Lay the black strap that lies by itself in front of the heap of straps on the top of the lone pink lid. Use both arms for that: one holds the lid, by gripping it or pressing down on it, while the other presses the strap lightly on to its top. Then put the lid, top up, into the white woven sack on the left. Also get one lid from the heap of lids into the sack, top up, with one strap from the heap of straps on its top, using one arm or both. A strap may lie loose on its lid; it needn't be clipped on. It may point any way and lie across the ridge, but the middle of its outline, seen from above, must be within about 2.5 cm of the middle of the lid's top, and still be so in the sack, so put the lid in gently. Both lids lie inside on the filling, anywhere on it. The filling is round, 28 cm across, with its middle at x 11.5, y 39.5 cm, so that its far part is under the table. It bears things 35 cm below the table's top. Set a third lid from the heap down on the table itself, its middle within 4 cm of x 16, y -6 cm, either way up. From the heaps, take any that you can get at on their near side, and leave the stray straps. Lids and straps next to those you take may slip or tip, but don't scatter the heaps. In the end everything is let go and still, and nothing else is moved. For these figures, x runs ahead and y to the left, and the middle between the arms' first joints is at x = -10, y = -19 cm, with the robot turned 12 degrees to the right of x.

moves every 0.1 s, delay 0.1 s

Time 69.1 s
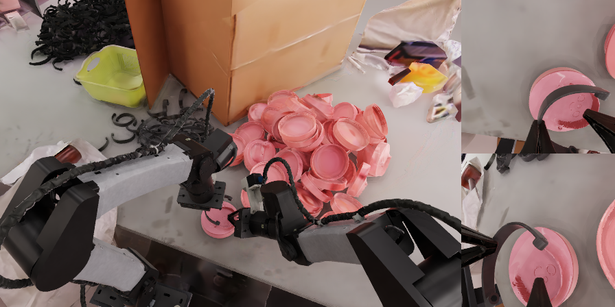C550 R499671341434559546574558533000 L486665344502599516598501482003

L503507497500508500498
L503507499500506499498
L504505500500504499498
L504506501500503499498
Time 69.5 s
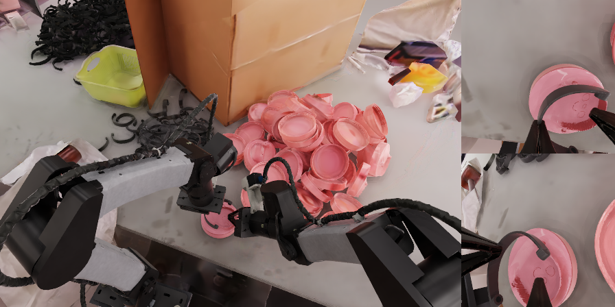C550 R499671341434559547575558533000 L485667343502599516597502477003

L504507500501503499498
L503505499
L503505500
L503506501
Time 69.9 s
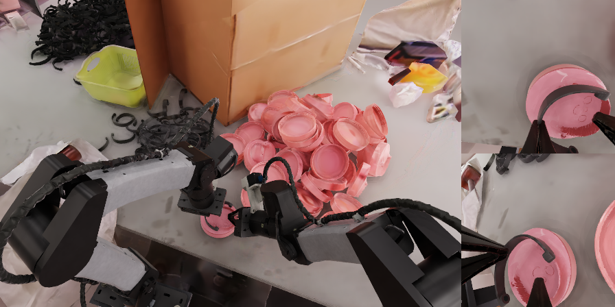C550 R499670341434559547575558533000 L486669343502599516597502477003

L502508501
L501510499
L501507499
L501507500
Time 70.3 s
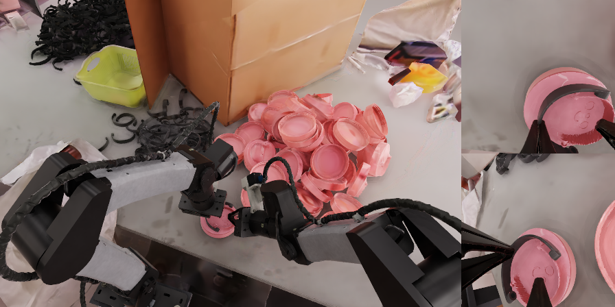C550 R499670341434559547575558533000 L486672343503599516597501477003

L502507500
L502509500
R500500500 L500500500500500500498
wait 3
R500500501 L500502500
R499500501501500501500 L500503500
R500502500 L500503500
R500504500500500500500 L500503500
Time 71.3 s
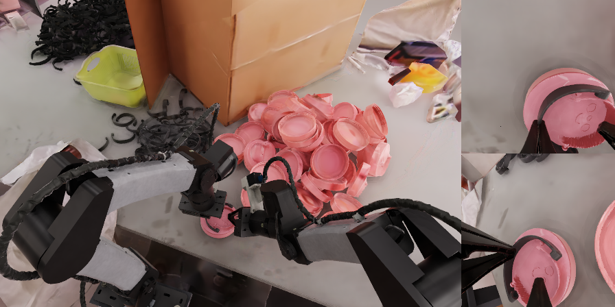C550 R499670341434559547575558533000 L486672343503599516597501477003

R500504499 L500503500
R500503499 L500503500
R501504499 L500503500
R501504499 L500503500
R501504499 L500503500
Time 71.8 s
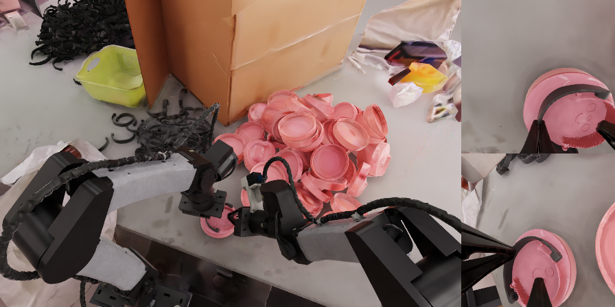C550 R499671341434559547575558533000 L486672343503599516597501477003

R501504499 L500503500
R501503498 L500503500
R501503498 L500503500
R502503498 L500503500
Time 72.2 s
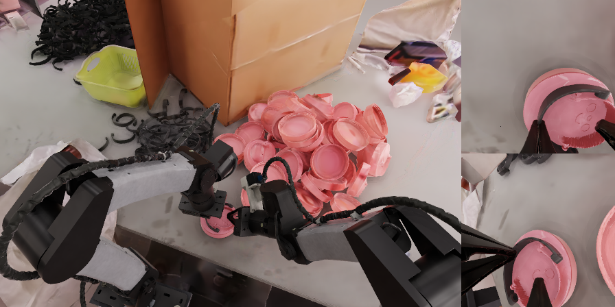C550 R498671342434558547574558534000 L486672343503599516597501477003

R501503498 L500503500
R501503498 L500503500
R502503498 L500503500
R501503498 L500503500
R501503498 L500503500
R501503498 L500503500
R501503498 L500503500
R501503498 L500503500
R501503498 L500503500
R501503498 L500503500
R501503498 L500503500
R501503498 L500503500
R501503498 L500503500
R501502498 L500503500
R501503498 L500503500
R501502498 L500503500
R498496501 L500502500500500500516
R496490504500500500500 L500502500500500500516
R494484506 L501490501500500500512
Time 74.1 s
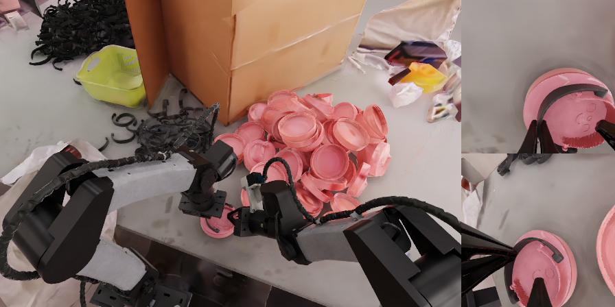C550 R498671342434558547574558534000 L486672343502599516597501477011

R494478507500500500500 L502478502501500499500
R496471505500500500500 L502468502
R498464503 L501462501501500499500
R507458496502498499522 L500471499
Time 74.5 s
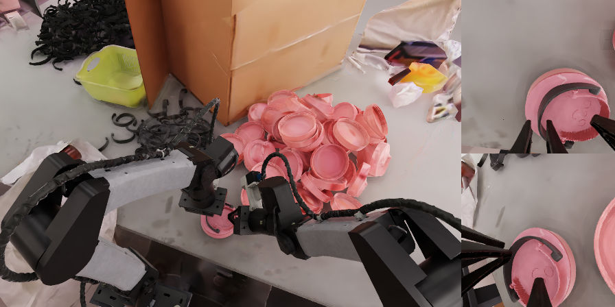C550 R499671341436564543577557529000 L486668344503598517597501477017

R515453492503495498522 L498482497
R533458483502485489515 L515488496504501499505
R548468473500476481500 L535486498510501497505
R561465477503472475500 L553491493512506495500
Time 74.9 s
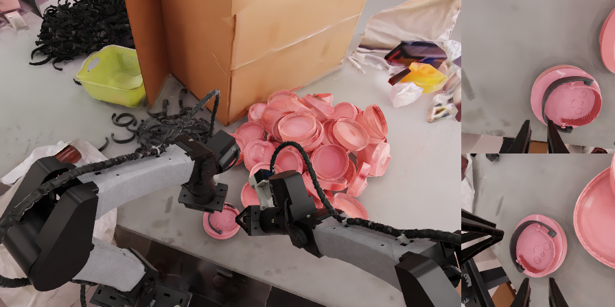C550 R508664335441572537581552529021 L488664342502598517597502475020

R568459482506470473500 L560497492513509494500
R573453490510469472500 L542499497509505495500
R575451494512469471500 L523496503506501496500
R574451501514475472500 L509492509505497496500
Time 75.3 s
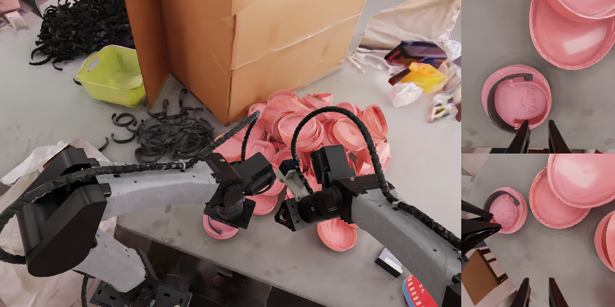C550 R531655332456586526584530545021 L503665337507597525593503463021

R573450508516481474500 L505492508504497497500
R548460508514485482500 L505492506503498497500
R523471507511488489500 L504492505502499497500
R504480504509490495500 L504493504
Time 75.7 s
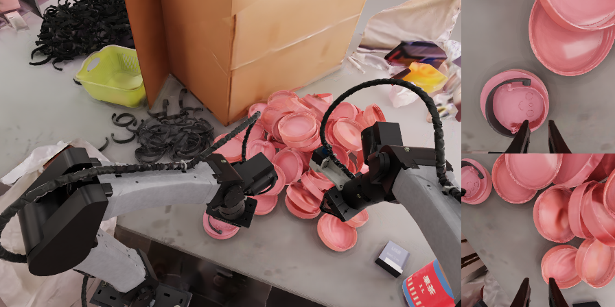C550 R553645333472592526582508557021 L503665338508596527594502465021

R499482507509493498500 L504493504
R498481511510496499500 L503494503
R498480512510497499500 L501496502
R499481512510498500500 L500498501
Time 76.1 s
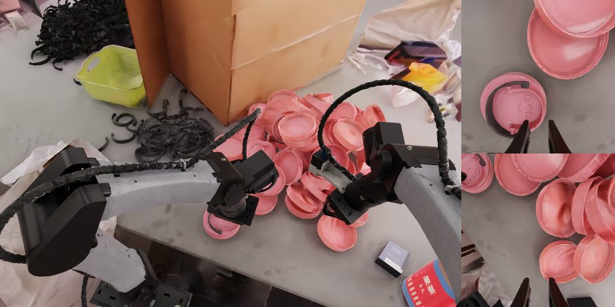C550 R554645331473593524578506562021 L504664339509596528594501466021

R499484510508499500500
R499492507505499500500
R498498504
R498500502
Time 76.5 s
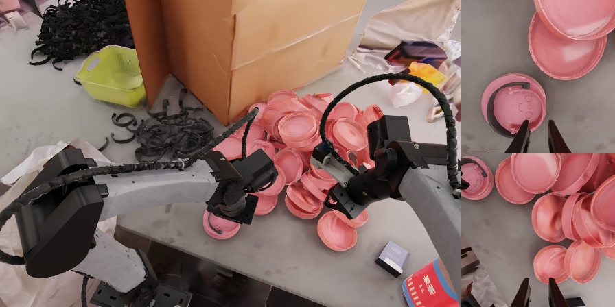C550 R554641334474592531577501563021 L504663339510595529594500466021

hold
hold
hold
L505505503501494498500
L509510507502487496500
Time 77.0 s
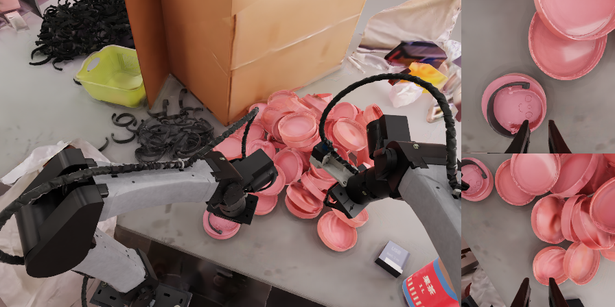C550 R553641334474591531577500564021 L505663339510595529594500466021

L510519505502489498500
L507528502500493501500
L500531497499496503500
L494531493498498504500
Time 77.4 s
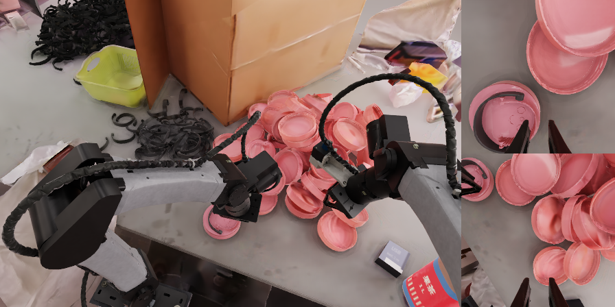C550 R553641334474591531577500564021 L507667341510595530597498475021

L493522493499499504500
L495514495499499503500
L497509496
L496509496
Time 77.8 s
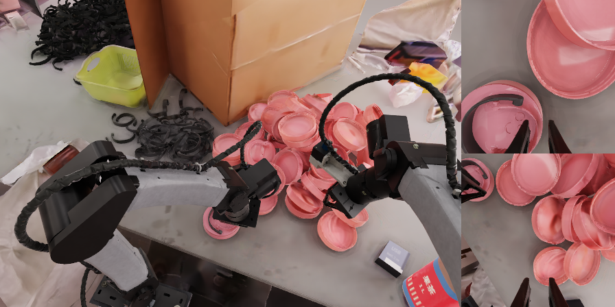C550 R553641334473591531577501564021 L507672341509595530597499476021

L496509495499500503500
L495509495499500503500
L495508495499500503500
L496505496
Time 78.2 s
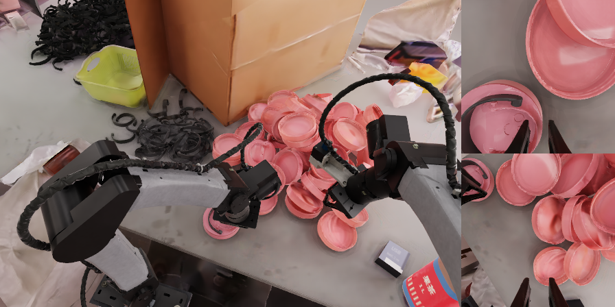C550 R553641334473591531577501564021 L506673340508595529597500476021

L498503498
L499502499
L499502499
L499502499
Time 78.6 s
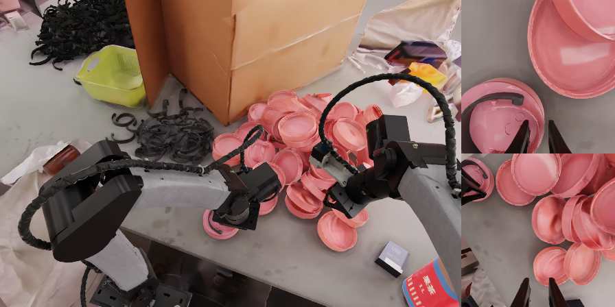C550 R553641334473591531577501564021 L506673340507595530597501476021

L499502499
L499502499
L499502499
L499502499
R495499519504502501500 L499502499500500501478
R490498539509504503500 L499502499500500501478
R477501557512504504500 L502471500500500498492
R468503566513504504500 L503439502501500497494
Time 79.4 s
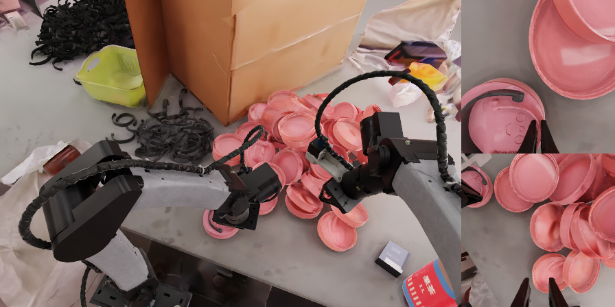C550 R551642339473590533578501563021 L506673340506595530597501476006

R457503564514504504500 L481433512500494498494
R452502560514506504500 L458439521500488498494
R446502546515507504500 L430468523497484502494
R441501537515507504500 L422487519495484504494
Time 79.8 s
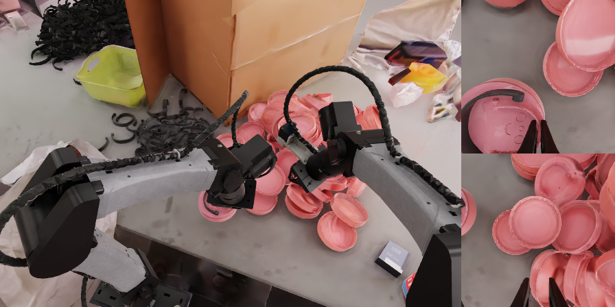C550 R535646355468586540577499564021 L500657346506594533599499486006

R447516520511503503500 L427493515496487502494
R456535506506500501500 L430494511498489500494
R480534502 L432493509499491499494
R495521505502503499500 L434492507501492498494
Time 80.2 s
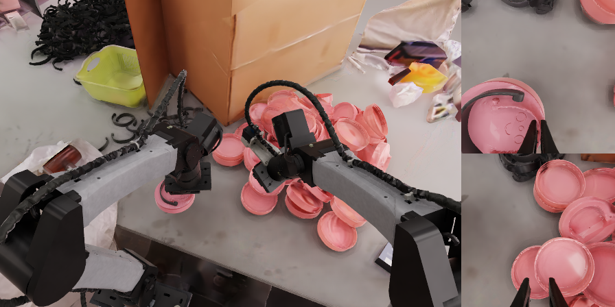C550 R516652359464582544575497566021 L473656353494596529599503510006

R503502511505504499500 L430492503501490498495
R505497511505504500500 L426492500502488498495
R506499508504504499500 L424492491503486498495
R506500507503503499500 L425493484503486498495
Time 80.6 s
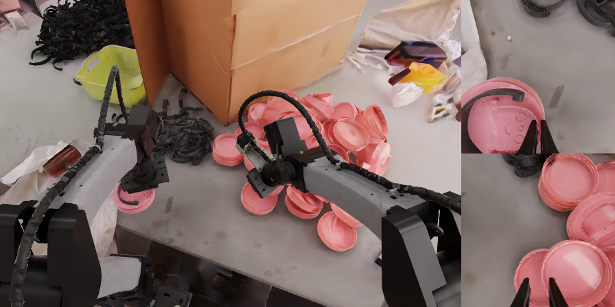C550 R514655359464582545575497566021 L447656354488596525595503532006

R505501504502502499500 L427493478505487499495
R504502502 L427493477506487500495
R503502500 L423496480507485503495
R502501499 L418498486509483505495
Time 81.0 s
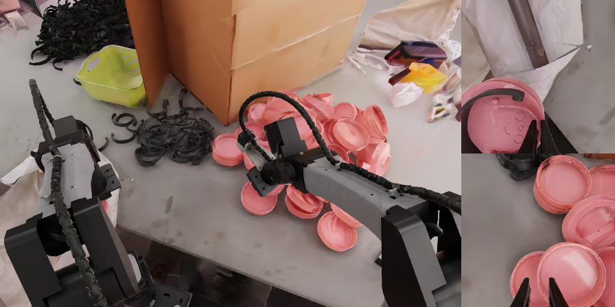C550 R515655360465581547576495564021 L420657345482596520582503557006

L413506494509483506495
L407510501509482507495
L406516511510485509495
L405521518511487511495
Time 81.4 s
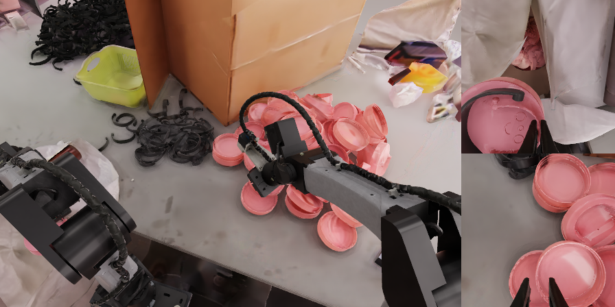C550 R515655360466581547577495564021 L395666338480597513564503577006

L414532523510491511495
L420539526509493511495
L428545527509495510495
L432548527508495509495
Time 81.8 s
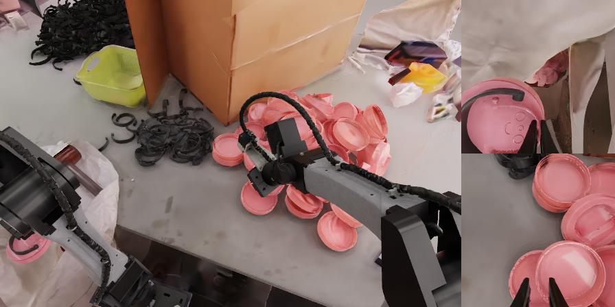C550 R515655360466581547577495564021 L374684341478597511555503583006

L434550526508495509495
L436552526507495509495
L442555522507496509495
L448557520507497509495
